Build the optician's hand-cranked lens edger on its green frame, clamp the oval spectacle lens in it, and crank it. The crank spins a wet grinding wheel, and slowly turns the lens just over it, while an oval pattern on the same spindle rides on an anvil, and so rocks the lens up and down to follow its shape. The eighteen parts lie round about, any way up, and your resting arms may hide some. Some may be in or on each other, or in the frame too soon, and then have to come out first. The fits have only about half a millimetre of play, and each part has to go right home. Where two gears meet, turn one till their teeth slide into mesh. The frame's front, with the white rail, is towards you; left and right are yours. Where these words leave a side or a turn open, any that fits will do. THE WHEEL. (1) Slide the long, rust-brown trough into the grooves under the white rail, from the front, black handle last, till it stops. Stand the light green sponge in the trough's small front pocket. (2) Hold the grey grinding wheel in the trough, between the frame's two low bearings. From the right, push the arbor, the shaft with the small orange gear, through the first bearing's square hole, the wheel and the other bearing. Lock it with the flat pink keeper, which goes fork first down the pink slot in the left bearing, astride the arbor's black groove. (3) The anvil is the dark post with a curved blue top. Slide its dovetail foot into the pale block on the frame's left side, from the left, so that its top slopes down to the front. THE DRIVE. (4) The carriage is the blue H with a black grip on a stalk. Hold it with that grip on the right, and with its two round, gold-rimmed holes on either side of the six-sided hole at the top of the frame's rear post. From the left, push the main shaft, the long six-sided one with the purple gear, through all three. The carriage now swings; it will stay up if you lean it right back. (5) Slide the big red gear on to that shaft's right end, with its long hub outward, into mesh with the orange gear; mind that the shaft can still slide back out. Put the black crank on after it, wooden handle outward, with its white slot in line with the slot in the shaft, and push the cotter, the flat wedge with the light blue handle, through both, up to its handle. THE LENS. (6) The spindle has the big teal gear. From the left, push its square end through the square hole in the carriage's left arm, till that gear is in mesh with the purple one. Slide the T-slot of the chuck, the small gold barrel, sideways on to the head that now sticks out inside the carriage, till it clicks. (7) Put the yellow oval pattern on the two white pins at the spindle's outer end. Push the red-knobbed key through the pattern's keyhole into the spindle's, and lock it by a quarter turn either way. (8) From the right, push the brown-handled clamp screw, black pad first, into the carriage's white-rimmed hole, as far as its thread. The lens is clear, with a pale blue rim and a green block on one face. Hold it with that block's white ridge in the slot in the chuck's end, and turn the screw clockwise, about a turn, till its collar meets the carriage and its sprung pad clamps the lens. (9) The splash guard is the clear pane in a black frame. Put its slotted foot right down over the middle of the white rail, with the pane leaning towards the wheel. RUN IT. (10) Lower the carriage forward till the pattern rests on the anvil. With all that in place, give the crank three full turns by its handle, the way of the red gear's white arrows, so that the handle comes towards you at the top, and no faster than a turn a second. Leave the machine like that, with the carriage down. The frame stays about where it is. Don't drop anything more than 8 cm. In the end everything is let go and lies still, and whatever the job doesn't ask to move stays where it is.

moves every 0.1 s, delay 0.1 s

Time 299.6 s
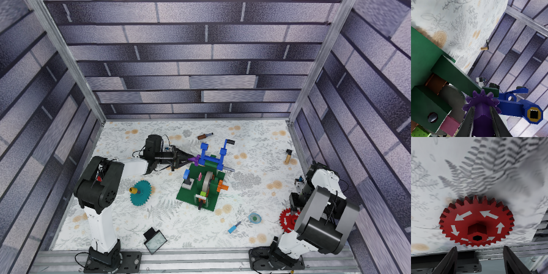C551 R599713323502598478599494485056 L490697381595528514518416551020

R494497492496498504500 L505499495500503499490
R494497492496499504500 L505499495500503499490
R494497492496499504500 L505499495500503499490
R494498493496499504500 L505499495
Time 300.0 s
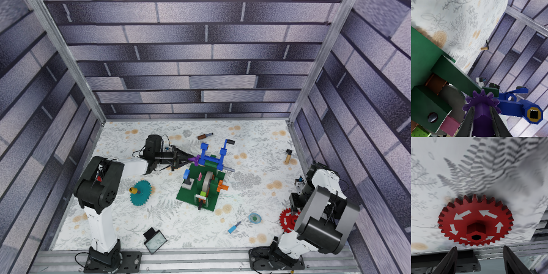C551 R599713322502597477599495485056 L490697381595528514518416551020

R495499494497499503500 L505500495
R496500496498500502500 L505499495500503499490
R497500498 L505499495500503499490
L505499495500503499490
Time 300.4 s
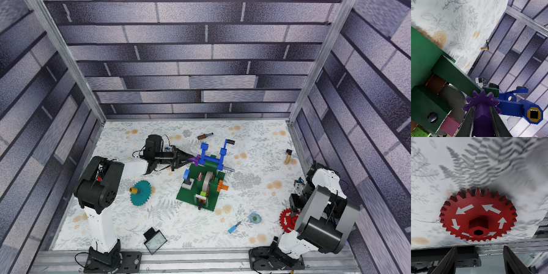C551 R598712321500597475599496486056 L490697381595528514518416551020

L505499496
L505499495500503499490
L505499495
R501508501501500499500 L505499495500503499490
R502515502502500499500 L505499495500503499490
R502521500 L505499495500503499490
R501523498 L505499496500503499490
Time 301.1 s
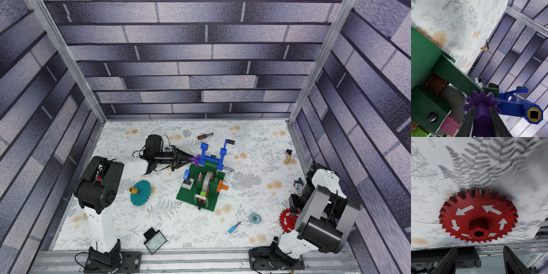C551 R598715320500597474599496486056 L490697381595528514518416551020

R502517499 L505499496
R502514500 L505499495500503499490
R502513500 L505499495500503499490
R501514498 L505499495500503499490
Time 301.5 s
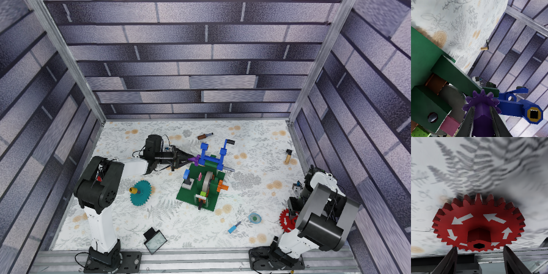C551 R598719319500597475599496486056 L490697381595528514518416551020

R501512498 L505499495
R500511498 L505499495500503499490
R499510497500499500500 L505499495500503499490
R498511495 L505499495500503499490
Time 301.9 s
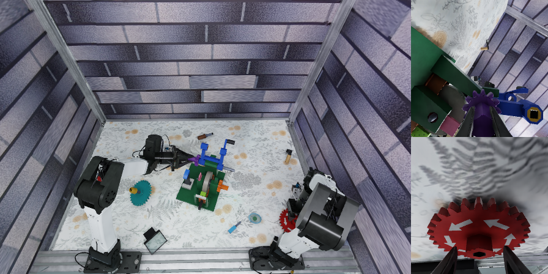C551 R598721319500597475599496486056 L490697381595528514518416551020

R499509496 L505500495500503499490
R500507497 L505499495
R501505499 L505499495500503499490
R501504499 L505499495500503499490
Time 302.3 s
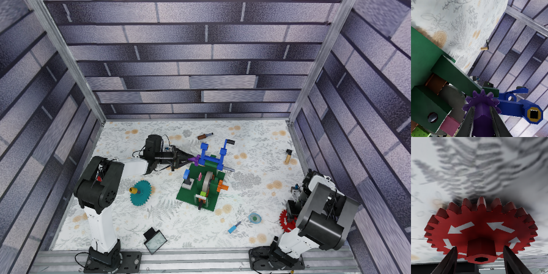C551 R598722318500597475599497486056 L490697381595528514518416551020

R500504499 L505499495500503499490
R500504499 L505499495500503499490
R500503499 L505500495500503499490
R500502500 L505499495
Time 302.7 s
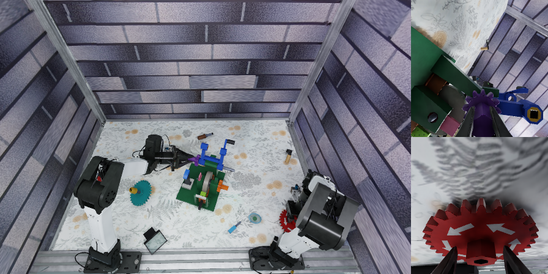C551 R597723318500597475599497486056 L490697381595528514518416551020

L505499495500503499490
R500501500500500500460 L505499495500503499490
R500501500499500501460 L505499495500503499490
R500500499499500501462 L505500495
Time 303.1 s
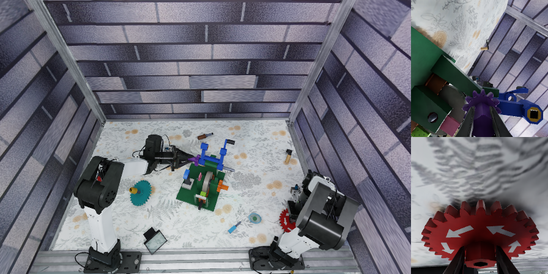C551 R598723318500597475599497487030 L490697381595528514518416551020

R500500499499500500471 L505499495500503499490
R500500499499500500471 L505499495500503499490
R500500499499501500471 L505499495500503499490
L505500495500503499490
L505499495
R497491496498501502490 L505499495500503499490
R494481493496501503490 L505499495500503499490
R495475493497500503490 L505499495500503499490
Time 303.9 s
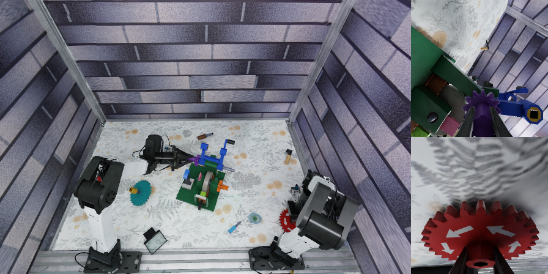C551 R597723317499596474599497487030 L490697381595528514518416551020

R498469497 L505500495500503499490
R501471502501500499490 L505500495500503499490
R503474504502500498490 L505499495500503499490
R501481502 L505499495500503499490
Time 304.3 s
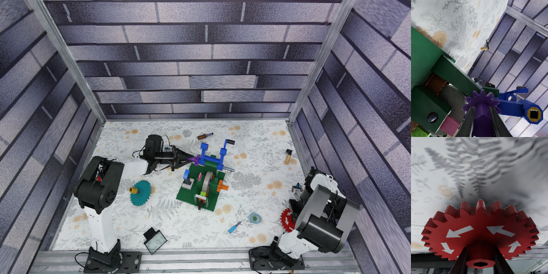C551 R597717317499596473599498487030 L490697381595528514518416551020

R500486501 L505499495
R500489501 L505499495500503499490
R500489502 L505499495500503499490
R501490502 L505499495500503499490
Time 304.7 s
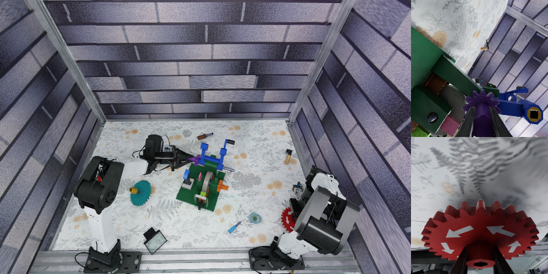C551 R597716317498596473599498487030 L490697381595528514518416551020

R501490502 L505499496500503499490
R501491502 L505500495
R500494501 L505499495500503499490
R499497500 L505499495500503499490
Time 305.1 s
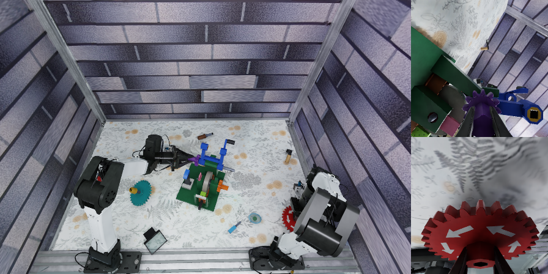C551 R598714318499597474599497487030 L490697381595528514518416551020

L505499495500503499490
L505499495500503499490
L505499495500503499490
L505500495500503499490
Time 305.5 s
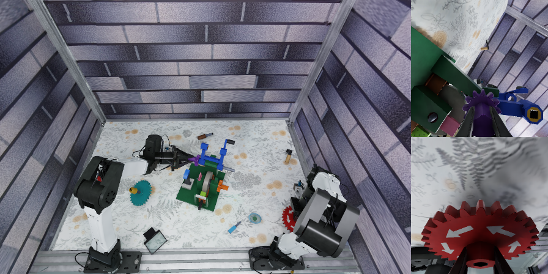C551 R597713317499596474599498487030 L490697381595528514518416551020

R489499512509494506490 L505500495500503499490
R478497523518488513490 L505499495500503499490
R465492534528481519490 L505499496500503499490
R457490541535475522490 L505499495500503499490
R453489543538472524490 L505499495
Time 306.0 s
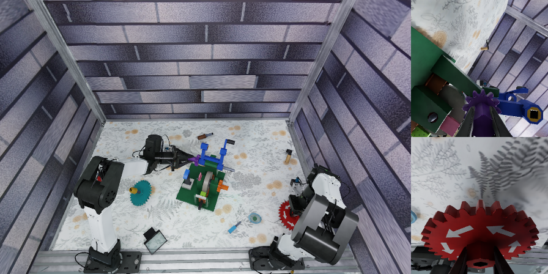C551 R591710324490599493599510499030 L490697381595528514518416551020

R451489542538471524490 L505499495500503499490
R451488543539471524490 L505499495500503499490
R452486544540472523490 L505499495500503499490
R452484545542472523490 L505499496
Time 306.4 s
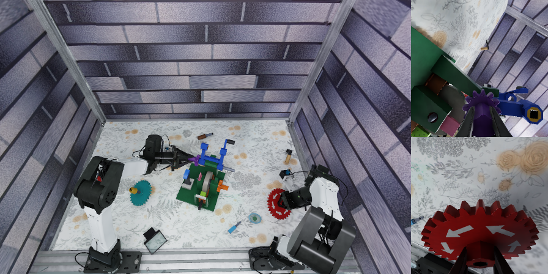C551 R578705333467592520592526530030 L490697381595528514518416551020

R453481545543473523490 L505499496500503499490
R453480545544473524490 L505500495500503499490
R453478544544473524490 L505500495
R454480541542473524490 L505499496
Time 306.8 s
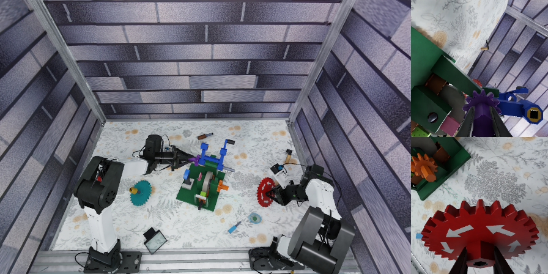C551 R566701344443573537575528560030 L490697381595528514518416551020

R455479538541474524490 L505499495500503499490
R459480533538477523490 L505499495500503499490
R462481529535479522490 L505500495500503499490
R468483523530482520490 L505499495500503499490
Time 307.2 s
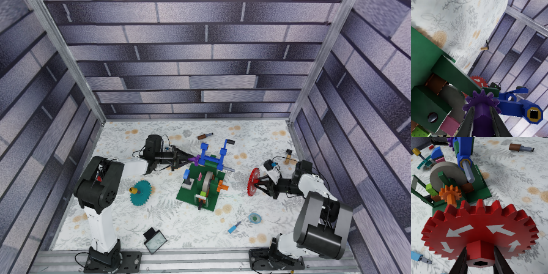C551 R554698352422549539554519582030 L490697381595528514518416551020

R472485520526484519490 L505499495
R478487516521488515490 L505499496
R482488515518490513490 L505500495500503499490
R486487513515493510490 L505499495500503499490
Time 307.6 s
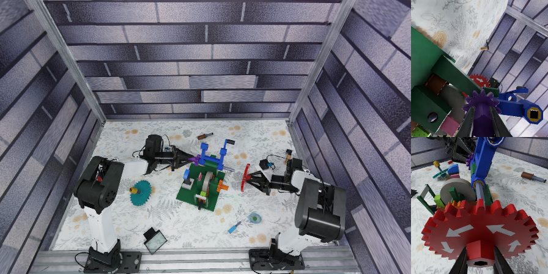C551 R548698356413534535541512590030 L490697381595528514518416551020

R489489511511495509490 L505499495500503499490
R491490508508497508490 L505499495500503499490
R491491507506498508490 L505500495500503499490
R491493505504498507490 L505500495500503499490
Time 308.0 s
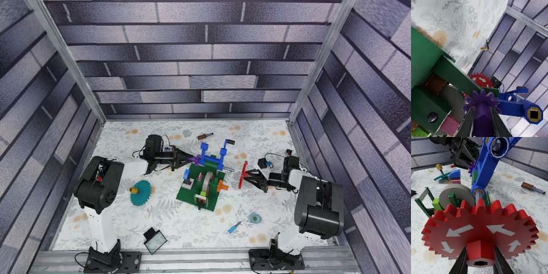C551 R546697359412531535539507592030 L490697381595528514518416551020

R490494502504498507490 L505499495500503499490
R490495500503497507490 L505499495500503499490
R490495500504497506490 L505500495500503499490
R490493500504497506490 L505500496500503499490
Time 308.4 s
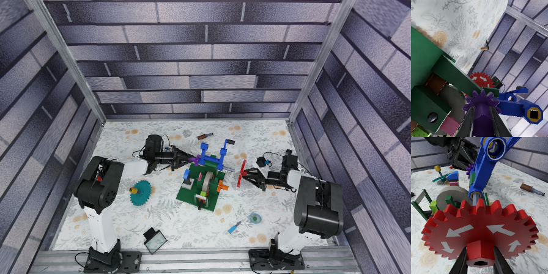C551 R545697360411530535539508592030 L490697381595528514518416551020

R490494500504498506490 L505499495500503499490
R490494498504497506490 L505499495
R489494497504497506490 L505499495500503499490
R491492498505497505490 L505500495500503499490
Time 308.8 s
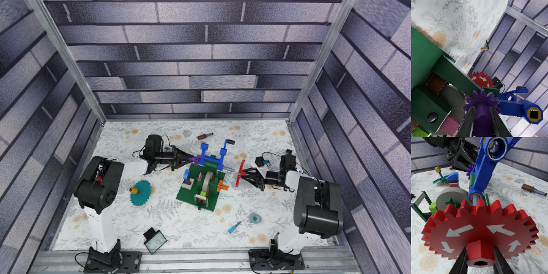C551 R543697360411530535539509592030 L490697381595528514518416551020

R492493498505497505490 L505499496500503499490
R494493498505497505490 L505499495500503499490
R495493497505497504490 L505500495500503499490
R495493497505497504490 L505499496500503499490
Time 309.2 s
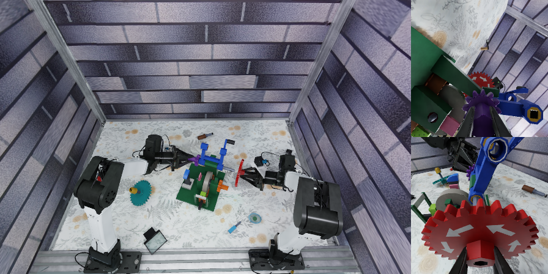C551 R543697360411529535539509592030 L490697381595528514518416551020

R495494497505497504490 L505499495500503499490
R495494497505497504490 L505499495500503499490
R496494498504497504490 L505499496500503499490
R498495499503498503490 L505499495500503499490
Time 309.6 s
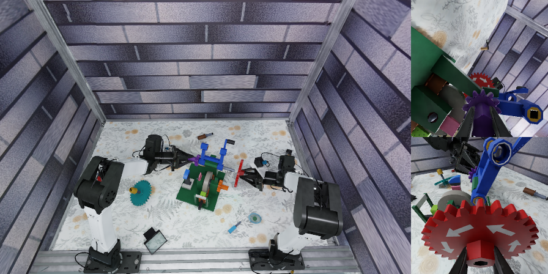C551 R542696360410526534537508593030 L490697381595528514518416551020

R499497500 L505499496500503499490
L505499495500503499490
L505500495500503499490
L505499495500503499490
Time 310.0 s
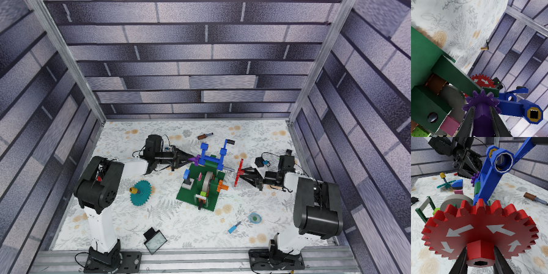C551 R541695360409524534536507593030 L490697381595528514518416551020

L505500495500503499490
L505499495500503499490
L505500495500503499490
L505500495500503499490
R500501501500501499490 L504499497501502499490
R499501502 L503498498503502498490
R499501503501501498490 L502498499503501498490
R498501503 L502498500504501498490
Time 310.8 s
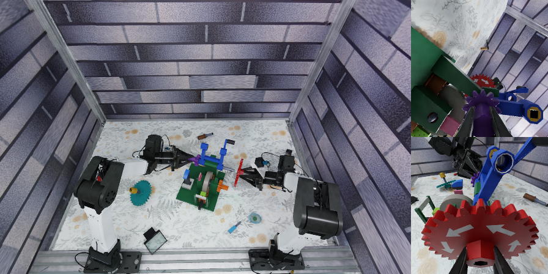C551 R541695360409523534536505593030 L490697381595528514517415550020

R499501503502501498490 L501499500503501499490
R499501503 L500500500503500499490
R499501503502501498490
R499501503502501497490
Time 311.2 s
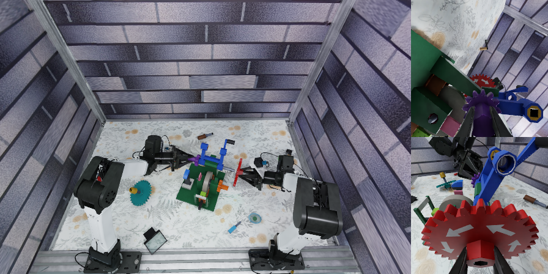C551 R540695360409523533535503594030 L490697381595527515517414549020

R499501502501501497490
R499502502
R500502502500502498490
R501502502500502498490
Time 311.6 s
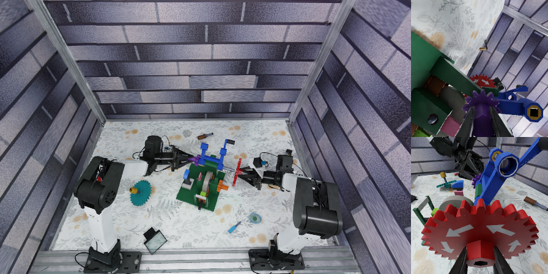C551 R539695360408522533534502594030 L490697381595527515517414548020

R502502502500502498490
R502501502500502497490
R502501502500502498490
R501501502
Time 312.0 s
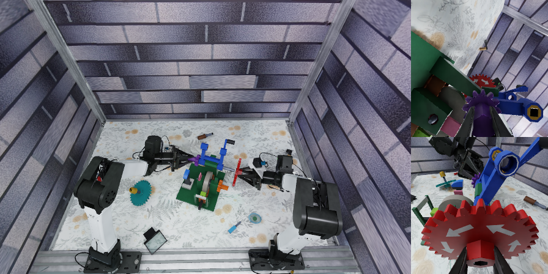C551 R540695360409523534535501594030 L490697381595527515517414548020

hold
hold
hold
hold
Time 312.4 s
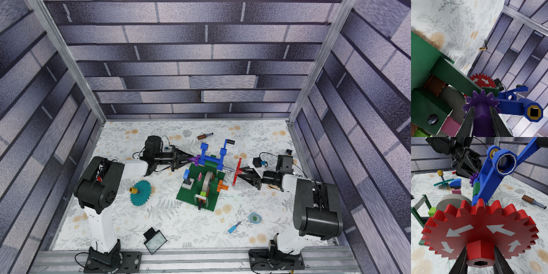C551 R540695361409524535536501593030 L490697381595527515517414548020

hold
hold
R500501500
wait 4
R499501501
R498501502
R498501502
R498501501
R498501501
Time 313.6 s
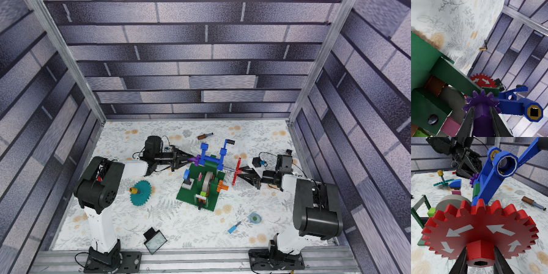C551 R539695361409524535536500593030 L490697381595527515516414548020

R498502501
R498502501
R499501502
R498501502
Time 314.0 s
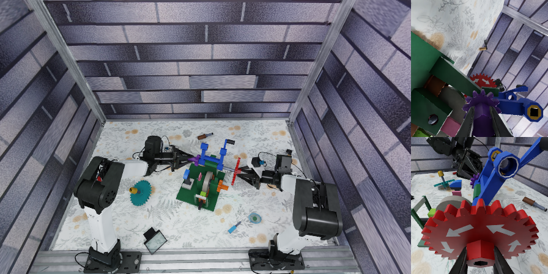C551 R538695361409523534535501594030 L490697381595527515516414548020

R498501503
R497501503
R497501503
R497501502
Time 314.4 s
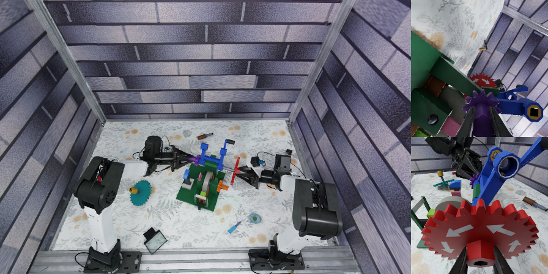C551 R538695362409524534536501593030 L490697381595527515516414548020

R497500502
R496500503
R496500503
R496500503
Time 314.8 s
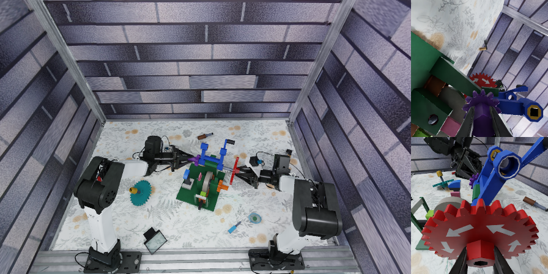C551 R537695362409524535536501593030 L490697381595527515516414548020

R496500502
R496500502
R496500503
R496500503
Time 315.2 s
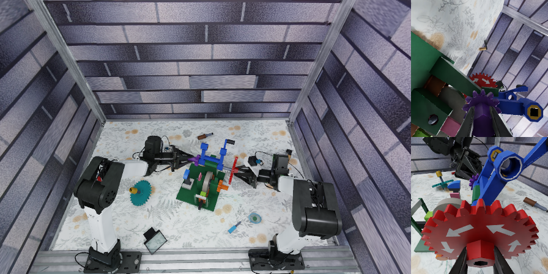C551 R535695362409524535536501593030 L490697381595527515516414548020

R496500503
R495500503
R495500503
R495500503
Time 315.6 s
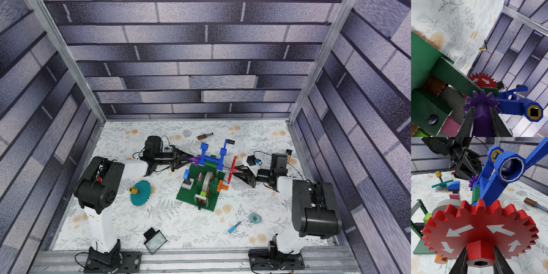C551 R534695363410525535536501593030 L490697381595527515516414548020

R495500503
R495499503
R495499503
R494499503
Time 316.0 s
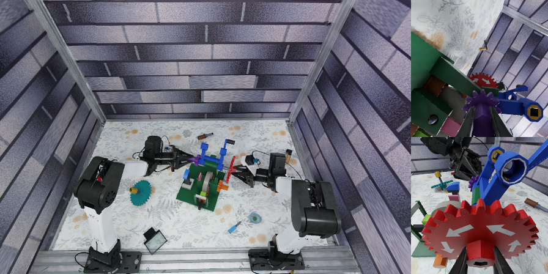C551 R533695363410525535536502593030 L490697381595527515516414548020

R494499504
R494499504
R494499504
R494499504
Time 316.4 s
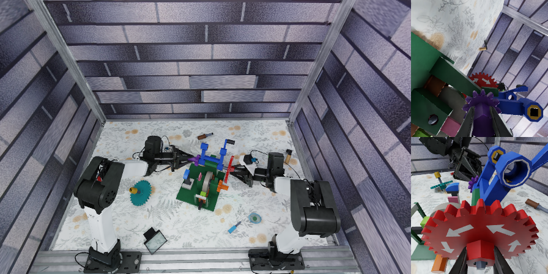C551 R531695364410525535536502593030 L490697381595527515516414548020

R494499504
R493499504
R493499504
R493499504
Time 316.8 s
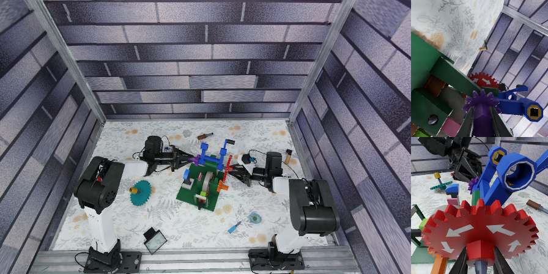C551 R529695364410525535536502593030 L490697381595527515516414548020

R493499504
R493499504
R492499504
R492498503
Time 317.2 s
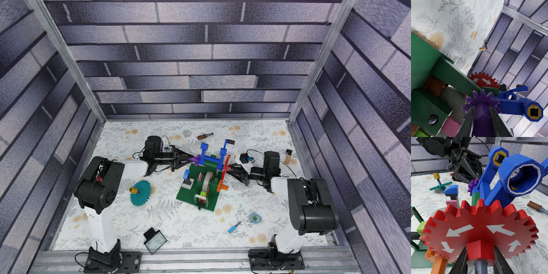C551 R527695365410525535536502593030 L490697381595527515516414548020

R492498502502499501490
R494498501
R495498501
R496498500
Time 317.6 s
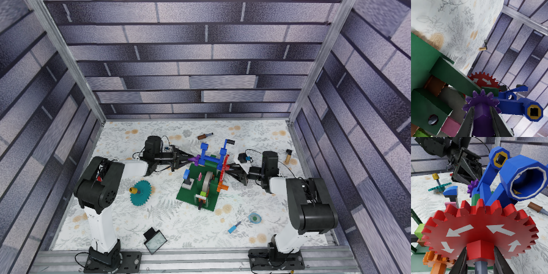C551 R526695365410525535537502593030 L490697381595527515516414548020

R496499500
R496499500
R496499500
R496498500
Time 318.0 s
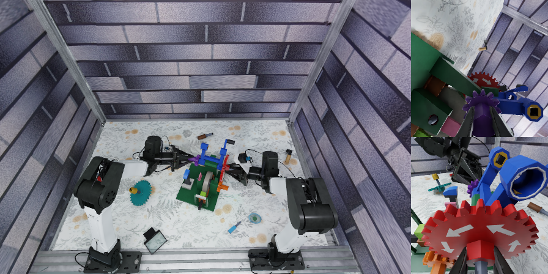C551 R526695365410524535537501593030 L490697381595527515516414547020

R496498500
R496498500
R499500501500500500490
R502501501
R502501501500501500522
R501501501500501500522
R501501501500501500519
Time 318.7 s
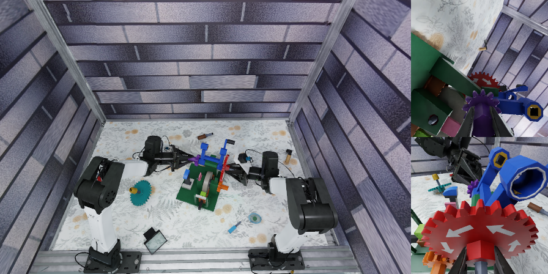C551 R526695366409524535536501593050 L490697381595526515517413547020

R503503501
R504504501
R504504500
R504504500
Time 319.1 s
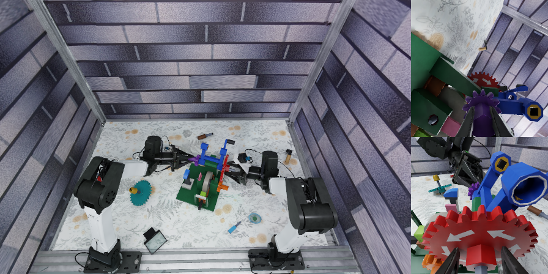C551 R526694366409523535536500593051 L490697381595526515516413547020

R503504500
R502503501
R502503501
R510502492497499499500
R519502483496497500500
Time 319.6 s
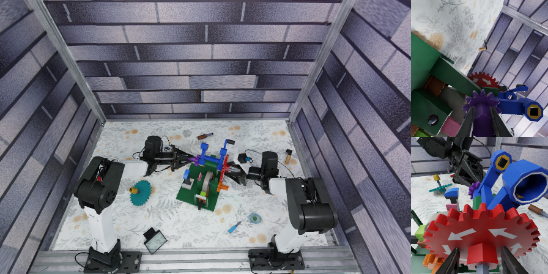C551 R526695365409524535536502593051 L490697381595526515516413547020

R525496486497499500500
R525487492500500500500
R532477506500511499492
R542469518500522498492
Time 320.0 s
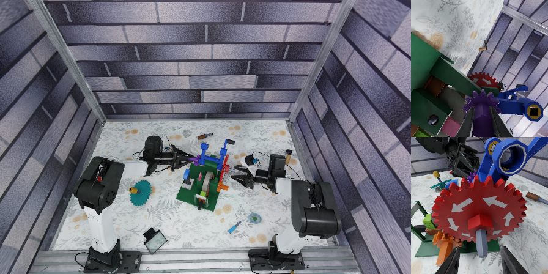C551 R536696363411527538541508591048 L490697381595526515516413547020

R557470529502533497495
R567478535503541496500
R572498536501545496500
R575509536500547497500
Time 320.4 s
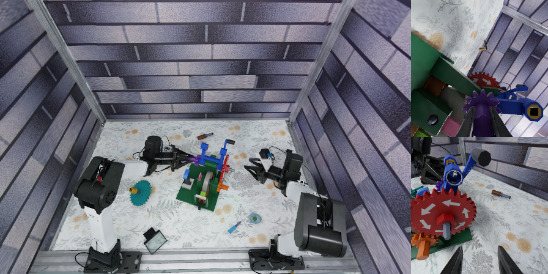C551 R554691371431530566571506570043 L490697381595526515516413547020

R577512535501548496500
R580514535501549496500
R582516532500549496500
R583515530501550496500
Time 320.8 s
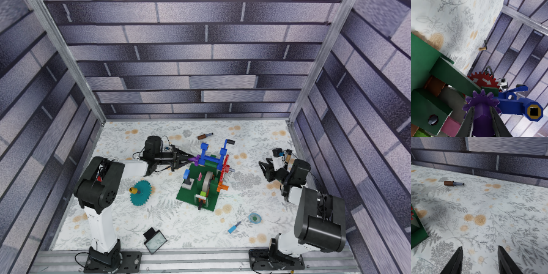C551 R574700380467537587594507532043 L490697381595526515516413547020

R579514528501548496500
R575513526501546495500
R568507525501541495500
R563501527503537494500
